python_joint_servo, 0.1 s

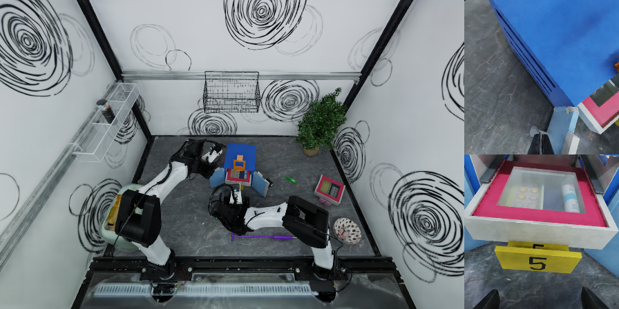R joints 66 116 65 -8 59 51, 301 23 67, 90 -10 -43, -8 -100 6, 70. L joints -17 95 71 -31 16 21, 404 134 149, 44 -41 -80, -67 -75 1, 0. Camera -126 52 888, 64 0 -77, 0 -100 1
right.servo_j([1.153, 2.030, 1.128, -0.144, 1.026, 0.888])
right.gripper.move(0.070)
left.servo_j([-0.291, 1.663, 1.246, -0.539, 0.286, 0.360])
left.gripper.move(0.000)

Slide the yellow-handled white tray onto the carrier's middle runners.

right.servo_j([1.187, 2.004, 1.060, 0.039, 1.125, 0.830])
